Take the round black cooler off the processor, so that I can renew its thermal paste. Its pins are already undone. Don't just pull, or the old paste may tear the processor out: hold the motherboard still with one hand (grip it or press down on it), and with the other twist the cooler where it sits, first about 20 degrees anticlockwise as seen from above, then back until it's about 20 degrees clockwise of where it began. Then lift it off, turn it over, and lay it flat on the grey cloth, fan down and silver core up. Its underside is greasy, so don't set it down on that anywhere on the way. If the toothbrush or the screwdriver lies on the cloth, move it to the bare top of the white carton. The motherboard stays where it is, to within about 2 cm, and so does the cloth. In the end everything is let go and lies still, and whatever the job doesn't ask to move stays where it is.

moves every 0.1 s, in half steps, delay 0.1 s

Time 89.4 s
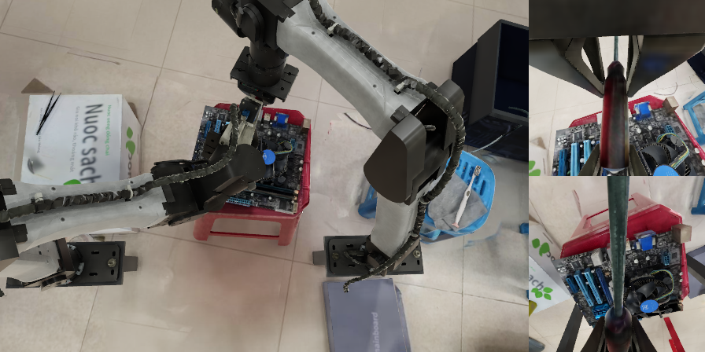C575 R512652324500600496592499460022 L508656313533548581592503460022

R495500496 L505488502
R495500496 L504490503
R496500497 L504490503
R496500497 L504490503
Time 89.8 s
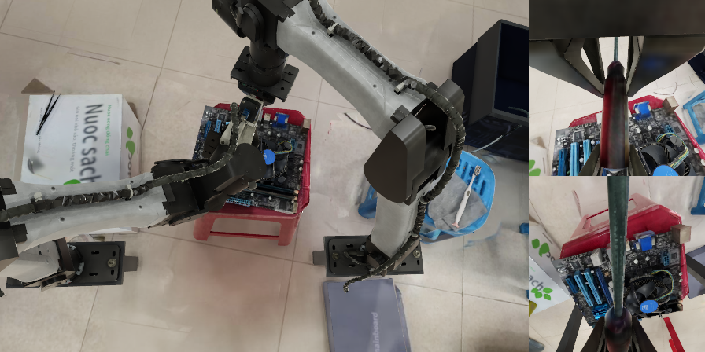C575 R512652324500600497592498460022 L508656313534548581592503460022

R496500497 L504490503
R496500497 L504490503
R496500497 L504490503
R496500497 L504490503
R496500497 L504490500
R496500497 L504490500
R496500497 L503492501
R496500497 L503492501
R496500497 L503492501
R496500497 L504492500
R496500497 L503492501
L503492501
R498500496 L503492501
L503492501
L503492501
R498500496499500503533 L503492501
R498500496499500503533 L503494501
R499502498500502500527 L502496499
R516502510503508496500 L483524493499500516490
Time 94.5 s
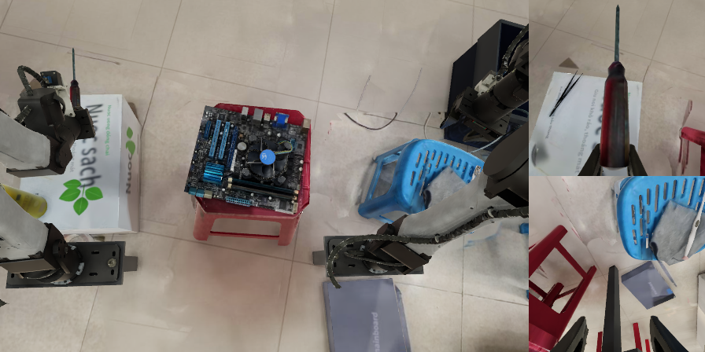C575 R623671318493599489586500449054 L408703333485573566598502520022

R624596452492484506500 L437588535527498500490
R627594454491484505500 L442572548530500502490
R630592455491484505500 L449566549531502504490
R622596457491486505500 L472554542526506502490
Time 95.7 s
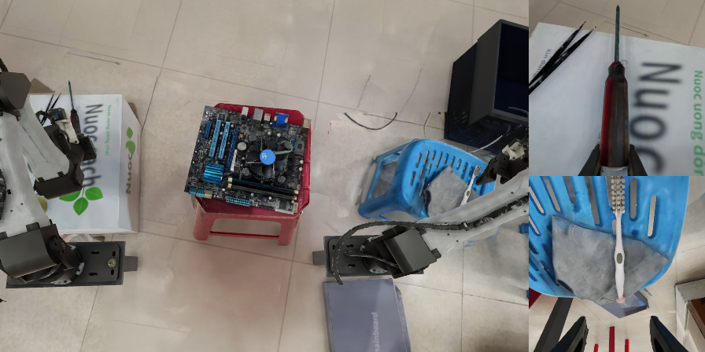C575 R667709298489597479587500451054 L393741334479570569596503527022

R497530499498492505500 L508498512510506497490
R495526498498494505500 L507494510510506497490
R493526499497494506500 L507494510509506495490
R490526498497494506500 L509494509509506495490
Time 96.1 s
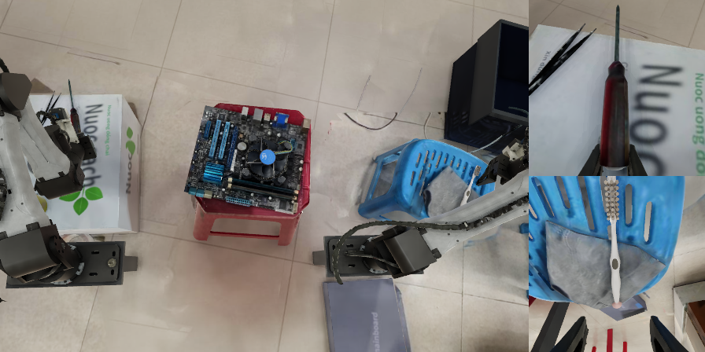C575 R668710298490597480587499452054 L393741334479569569596503527022

R489524497497494508500 L507494510509506495490
R490522498497496506500 L506496508507506496490
R493514499498496505500 L505496504505504497490
R496504502 L504498503
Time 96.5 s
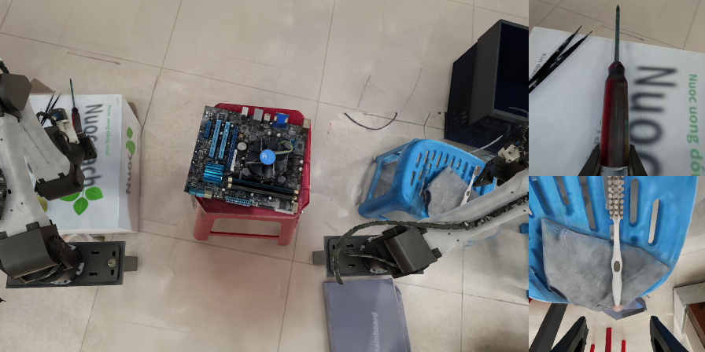C575 R668714297488597478588501453054 L394741335482567572597500525022

L502498504
hold
R496498500
R495500498
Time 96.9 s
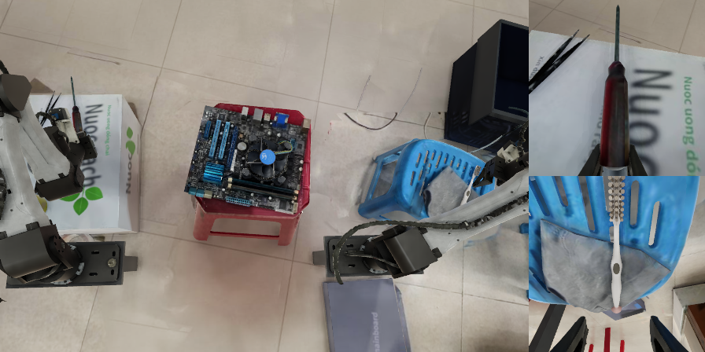C575 R668713297488597478589501454054 L394741335482566573597499524022

hold
hold
hold
R500504500500502500485 L499504498
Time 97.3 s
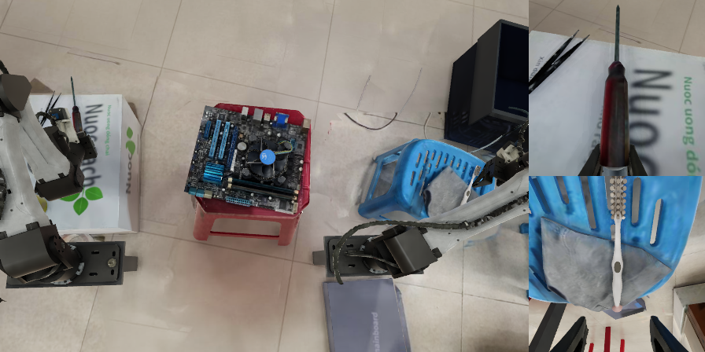C575 R668713297488597478589501454054 L394741335482566573597500524022

R500508500500502500485 L499506498
R500522500500502500492 L499506498498500501527
R501536502 L501506497498500501527
R502548504 L500506496498498501523
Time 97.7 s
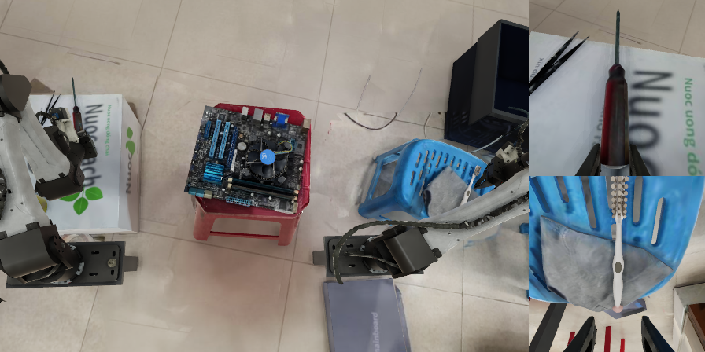C575 R667714297487597478589502454040 L394741336482566573597500524037

R507552505 L502506495
R511548508502502495500 L501498493
R515542508503502494500 L502488495
R515536508503502494500 L503464496
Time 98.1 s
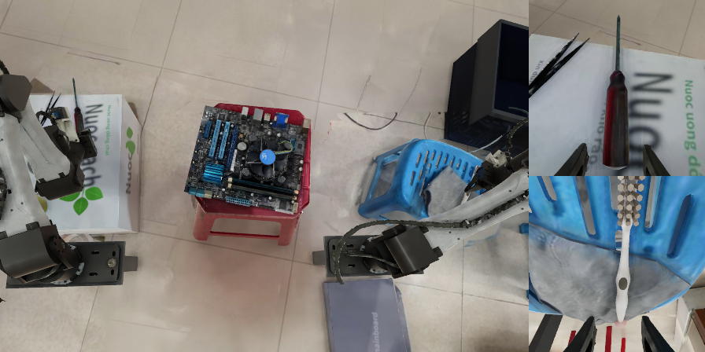C575 R666722296485596476589503454040 L394741336482566573597500524048

R515532508503502494500 L500440500
R513526507503502494500 L497424511
R511522508502502495500 L494420519
R510516506502502495500 L498438513
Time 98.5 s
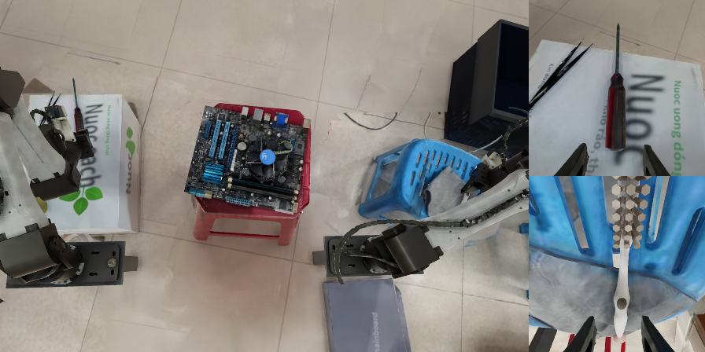C575 R666726297485596477589502454040 L394734335482566573597500524048

R510514506502502495500 L499454503
R509510504502504495500 L502472499
R508508503502504495500 L502480499
R506506503 L501486502
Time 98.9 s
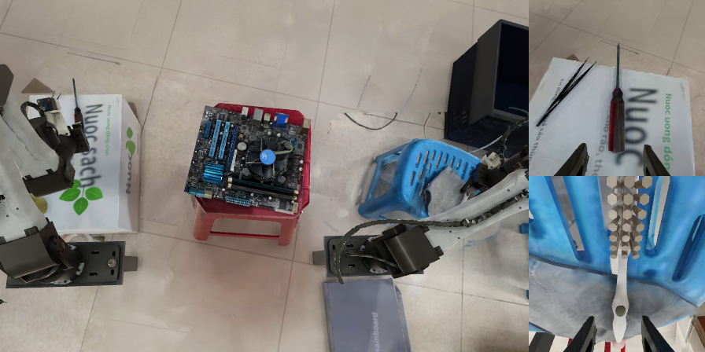C575 R667728297486596477589502454040 L394727335482565573597500524048

R506506503 L501488502
R504506503 L500488504
R503506501 L500488504
R500506500 L498488505
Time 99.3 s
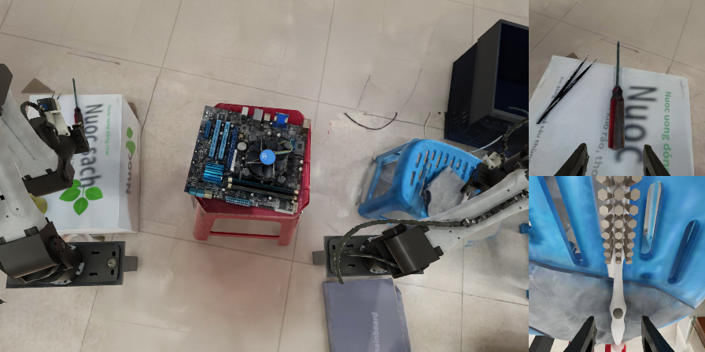C575 R668728297488597478588501453040 L394727335482566573597500524048

R497504499 L498486505
R496504497 L498488505
R494504497 L499494503
R496502497
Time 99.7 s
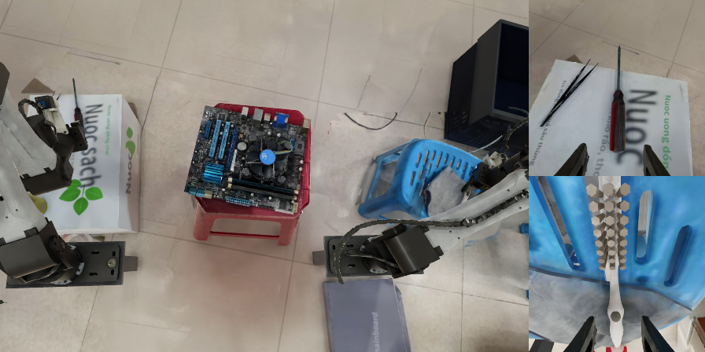C575 R668728298488597478588500452040 L394725336481566573597500524048

R496500497
R499500498
hold
hold
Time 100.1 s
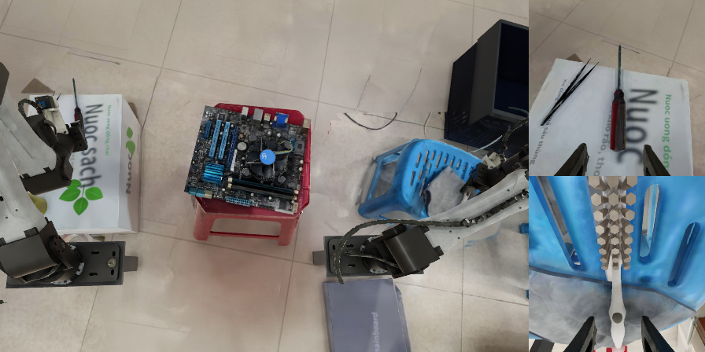C575 R668729297488597478588500452040 L394725335482566572597500524048

R500504500
R500510500
R500510500
R501514502
R504514503
R506510503
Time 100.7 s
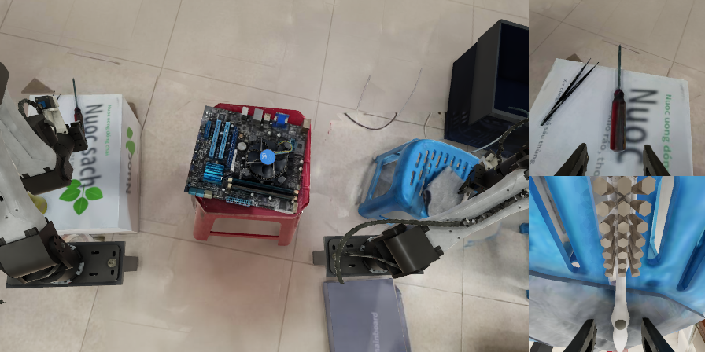C575 R667730297486596477588501452040 L394725335482566572597500524048

R508514503
R506520503
R500500500500500500500
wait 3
R500498500
R500496500
R500496500500500500460
R500496500500500500460
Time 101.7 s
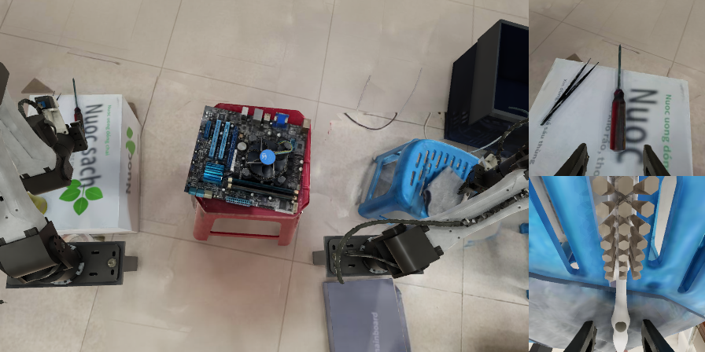C575 R667731297487596477588501452028 L394725335482566572597500525048

R500496500500500500483
R499496503501500502490
R498496501501500502489
R498498501501500502489
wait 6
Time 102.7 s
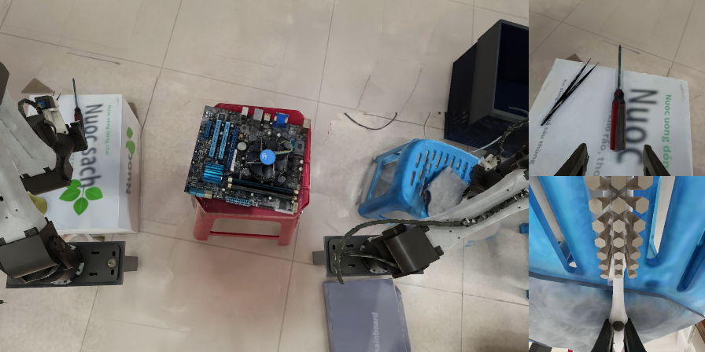C575 R667730296486596477588501452011 L394725335481566572597500525048

hold
R504498503
R504498503
R505498502
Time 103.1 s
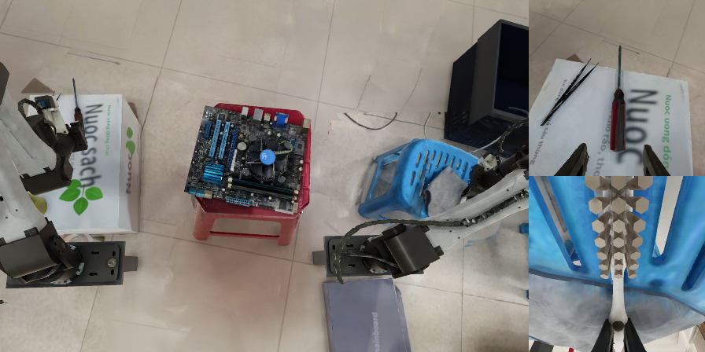C575 R666730296485596477588502452011 L394725336481566573597500525048

R505498502
R505498502
R504500500
hold
hold
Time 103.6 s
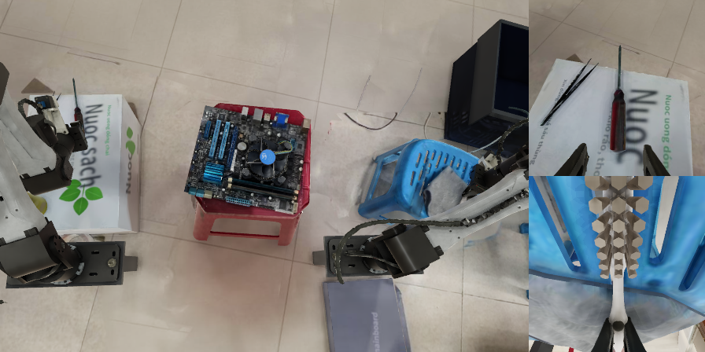C575 R667730297486596477588502452011 L394725336481566573597500525048

R500488500 L508490498500502500512
R500476500 L515482494502504499512
R496444502 L535454489502508499507
R495412503 L550426492507514501500
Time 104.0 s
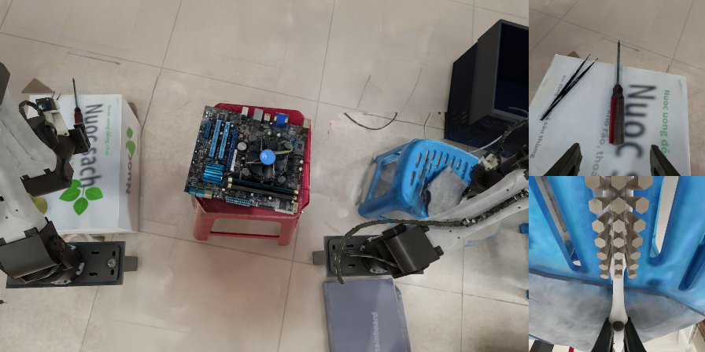C575 R666730296485596477588502452011 L395725333482568571597500524059

R479380516503500496490 L564398494512518501500
R464358530505500493490 L571390490512518501500
R433358548507498492490 L576390485511518499500
R407370560508498494490 L578396480506518499500
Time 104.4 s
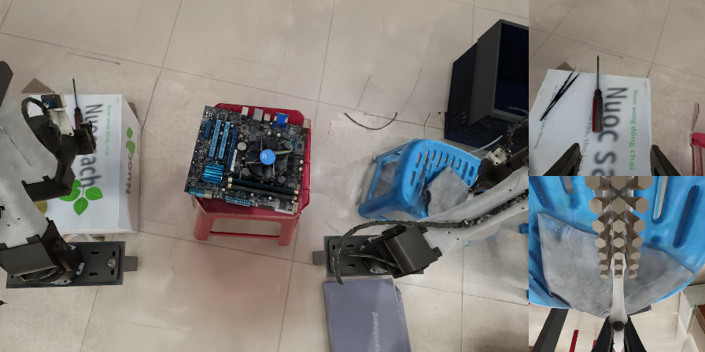C575 R662716298486596477588502453011 L406709331490564576599500514060

R389382564507500496490 L577406471502518499500
R384388563507504496490 L575414466499516498500
R386388562507506496490 L575422459495516498500
R385386557507506496490 L574430452488514499500
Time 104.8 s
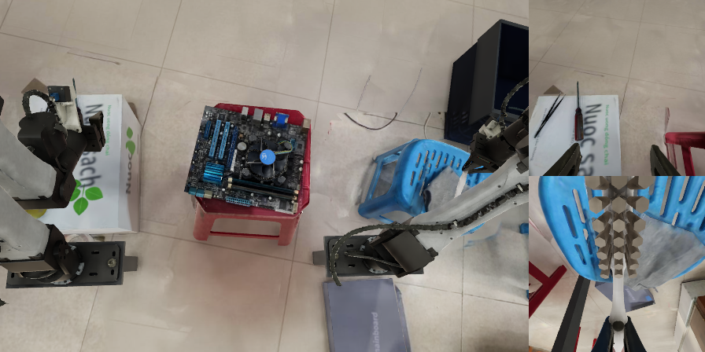C575 R643696310489597479590501457011 L422685329501554584600499499060

R385386555507508496490 L574442448484514499500
R380386551508508498490 L572458440478512500500
R376388548506508499490 L575480436472510503500
R377388546504508500490 L580482441473508505500
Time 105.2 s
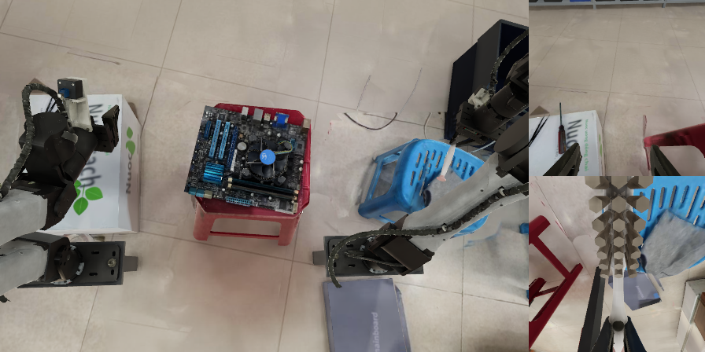C575 R628682320492598482591500459011 L436669324512548587599497488060

R376392544504510500490 L587484446479506507500
R379392545506510499490 L586482449484504508500
R368406528508510498490 L586480453490500507500
R361420514508510498490 L585470460497498506500
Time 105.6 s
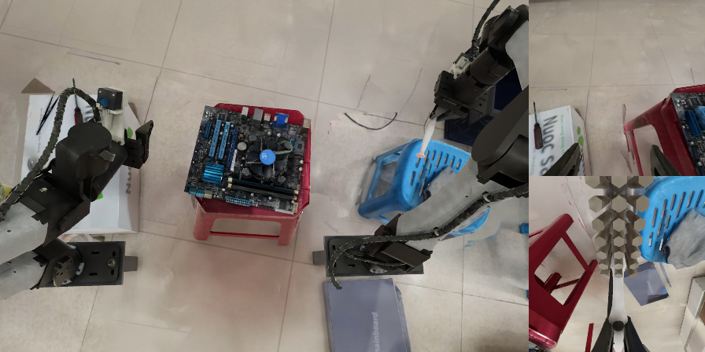C575 R608668329493598484592500461011 L455664315523554581597497475060

R351440494508510498490 L589460467500496504500
R346458485508512498490 L591458471503496505500
R344470477506512499490 L592454473505496504500
R343474480508512498490 L592454473506498503500
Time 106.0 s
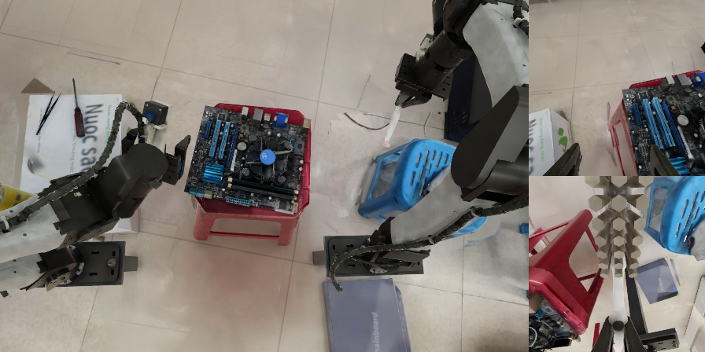C575 R583659330495599486593500463011 L474658308529554579594498467060

R345476484510514497490 L585456476506498503500
R348474484510514497490 L579458479506498503500
R349474486511516499490 L568464483505498504500
R350470492513516500490 L560468485505500504500
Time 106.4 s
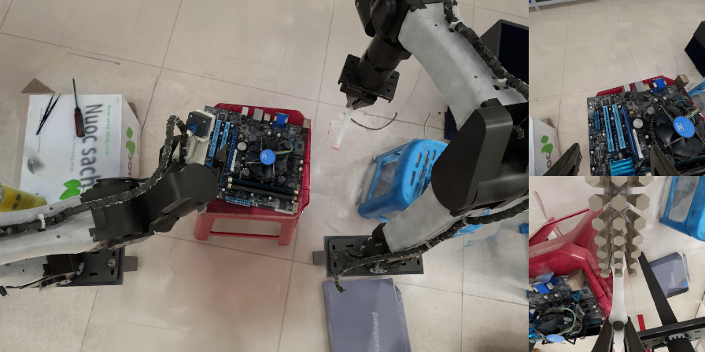C575 R556657326498599487594498465011 L492652303533552579592498462060

R350470497513516500490 L545476488505498504500
R354480497511514499490 L537480490504498507500
R371490495505514497490 L524486494504498507500
R387492495504514495490 L512488498503498505500
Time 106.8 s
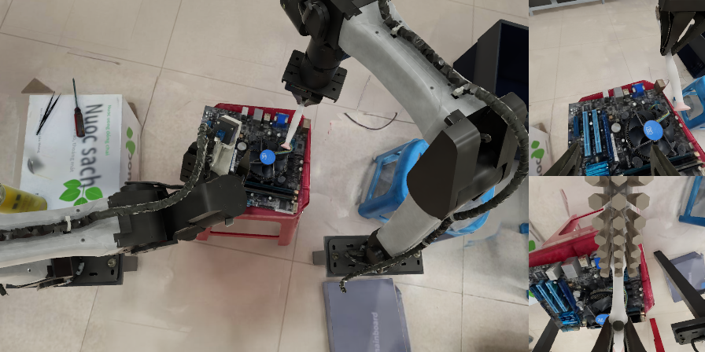C575 R530653324497600494594501466011 L501648300536551578591498460060

R413490498504514498490 L503492501503496505500
R431490497505512497490 L499494503501496506500
R456492498503510496490 L499494503503496505500
R470494500503508496490 L497494504503496505500
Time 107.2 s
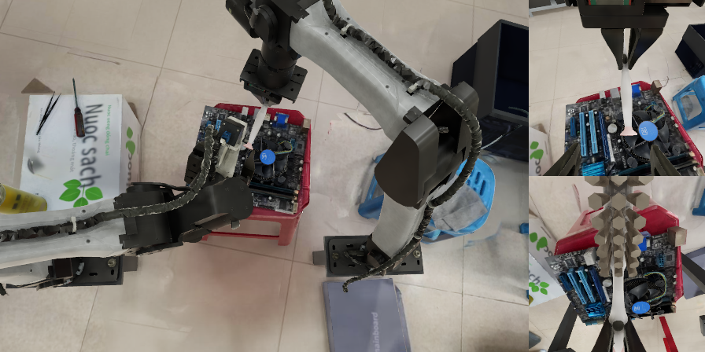C575 R514652323497600494593501463011 L502648299535551578591499460060

R488498502503506496490 L497496504503496505500
R497498504504506498490 L499496503503498505500
R500498504505504497490 L499496503
R498498505505502497490 L499496503
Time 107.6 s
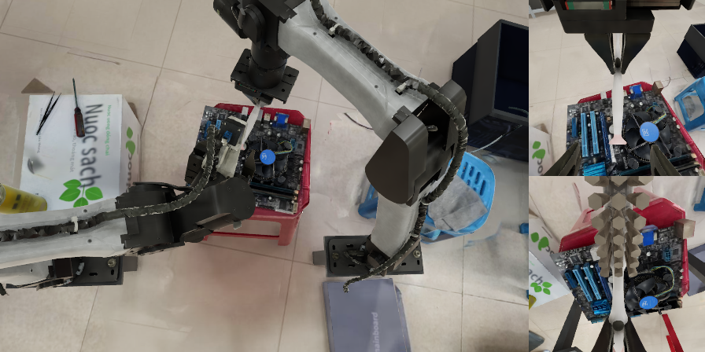C575 R512652323498600494592500461011 L502648300534551579592500460060

R499498507
R499498507
R499498507
R498500505
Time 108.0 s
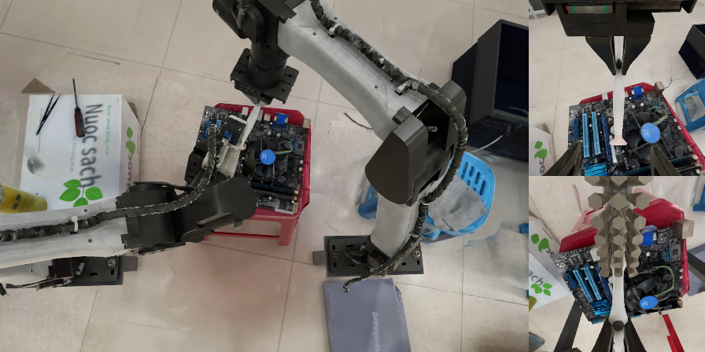C575 R512651323499600495592499461011 L502647300533551580592501461060

R498500505
R497500504
hold
hold
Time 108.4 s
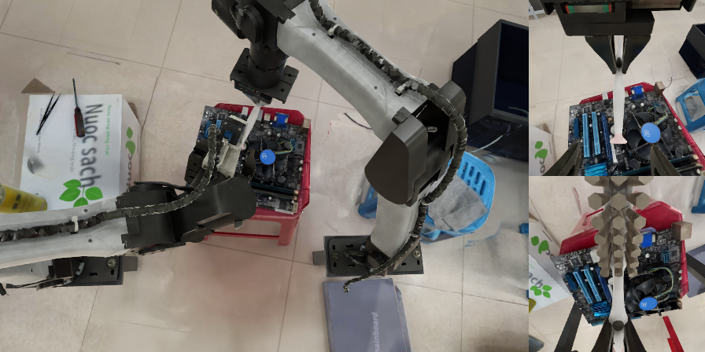C575 R512651323499600496592499461011 L502647300533551580592501461060

hold
hold
L503504505
L506508512
